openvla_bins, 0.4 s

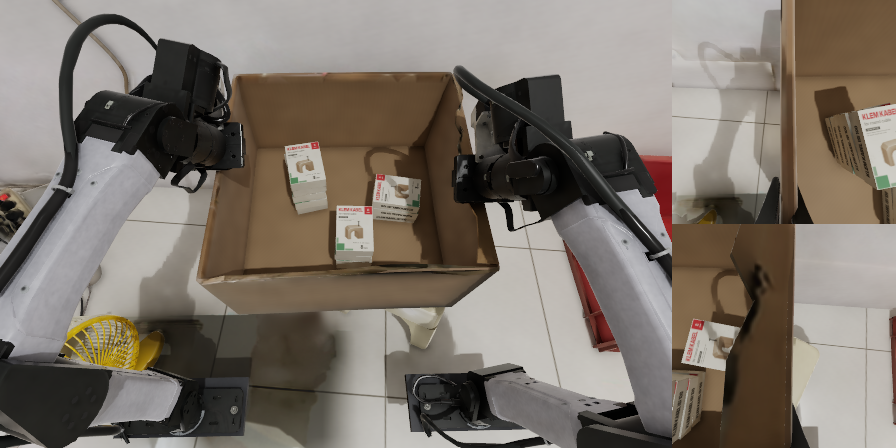R 214 -71 567, 0 -9 100, 100 -3 -1, 5. L -185 -122 585, 0 -13 99, 100 -1 0, 5. Camera 882, 1 -49 -87

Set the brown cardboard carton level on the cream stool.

171 135 124 128 126 128 0 171 135 124 129 127 127 0
